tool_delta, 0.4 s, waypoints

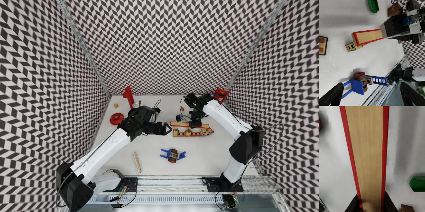R 212 646 356, 0 100 0, 8 0 100, 31. L 25 580 293, 72 66 21, 69 -65 -33, 85. Camera 797, -1 78 63, 100 1 0

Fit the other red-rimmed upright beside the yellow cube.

R473503510500499490469 L489511526492489491501
